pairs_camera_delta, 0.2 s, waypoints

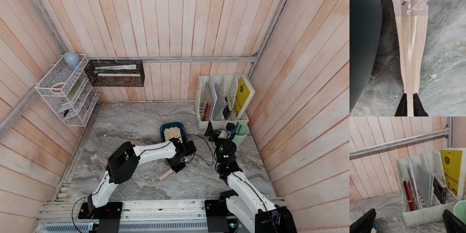R 224 42 775, 6 -80 60, 98 18 13, 91. L -1 291 870, -5 61 79, 59 66 -47, 9. Camera 885, 0 -63 -77

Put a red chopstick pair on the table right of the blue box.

R: position x=+0 y=+0 z=+0 | L: position x=+32 y=-3 z=+14 rotation rx=+2.3 ry=+6.1 rz=-4.6 grip=-7
